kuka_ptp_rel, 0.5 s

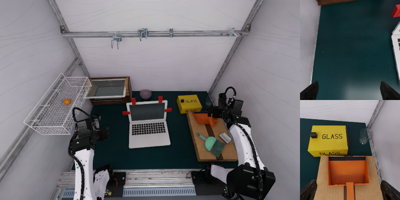R joints -17 68 63 -34 -7 -12, 347 -382 248, 78 -9 -62, -5 -99 9, 93. L joints 18 46 51 -56 4 15, 225 365 199, 63 12 -77, 2 -99 -14, 92. Camera -134 52 890, 66 0 -75, -1 -100 0

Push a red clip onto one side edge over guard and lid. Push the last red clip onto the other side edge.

R: PTP_REL {A1 -0.86, A2 0.04, A3 0.40, A4 -0.15, A5 0.16, A6 0.49}
R: GRIP(93.8)
L: PTP_REL {A1 3.47, A2 0.74, A3 1.85, A4 -1.70, A5 0.08, A6 -2.70}
L: GRIP(93.8)
